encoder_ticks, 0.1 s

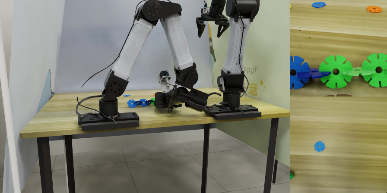R joints -12 77 97 -85 -5 -11, 274 -272 302, 43 0 -90, 0 -100 0, 94. L joints -91 116 46 -41 -67 -112, 152 3 20, 92 12 -36, 13 -99 -2, 38. Camera -812 306 262, 95 -24 -21, -24 -97 0
1913,2930,3154,1084,1990,1923,94,1011,3370,2567,1583,1284,768,38

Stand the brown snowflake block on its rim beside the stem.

1913,2930,3154,1084,1990,1923,95,1011,3369,2572,1581,1280,768,33
